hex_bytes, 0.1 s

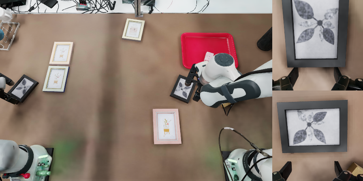R 324 935 352, 0 100 -1, 44 0 90, 89. L -757 958 327, 0 100 0, 88 0 -48, 75. Camera 973, -2 93 37, 100 3 0

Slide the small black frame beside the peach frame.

8008008008008008000007617C97FD8098048432A4
